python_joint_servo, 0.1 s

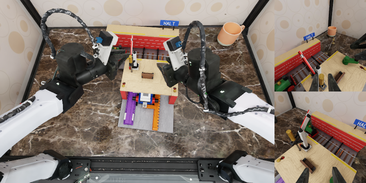R joints 36 74 49 -1 2 -1, 340 -76 221, 74 49 -46, 56 -83 1, 38. L joints -25 77 46 17 23 6, 358 67 248, 64 -73 -24, -75 -66 -1, 15. Camera -3 5 702, 43 3 -90, 1 -100 -3
right.servo_j([0.623, 1.289, 0.857, -0.022, 0.029, -0.013])
right.gripper.move(0.038)
left.servo_j([-0.428, 1.347, 0.802, 0.291, 0.406, 0.111])
left.gripper.move(0.015)

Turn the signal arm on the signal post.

right.servo_j([0.572, 1.231, 0.930, -0.358, 0.017, -0.018])
right.gripper.move(0.039)
left.servo_j([-0.397, 1.416, 0.988, 0.079, 0.495, 0.202])
left.gripper.move(0.011)
